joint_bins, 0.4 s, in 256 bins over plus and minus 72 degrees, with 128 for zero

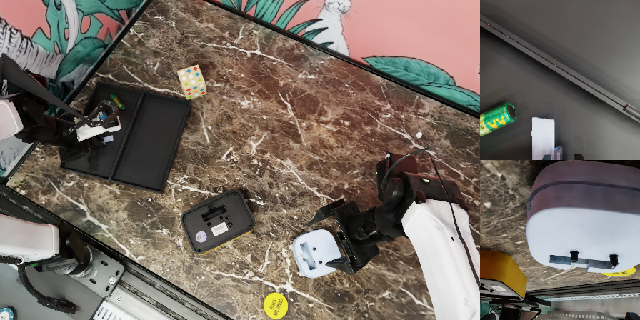R joints 17 113 83 -76 -30 52, 263 -126 95, -38 40 -83, -63 -77 -9, 78. L joints 41 90 43 -36 21 84, 237 423 30, 32 -22 -92, -69 -72 -7, 15. Camera 134 -11 753, 29 15 -94, 47 -88 0

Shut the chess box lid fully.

137 111 111 160 127 102 128 110 112 131 121 123 92 55
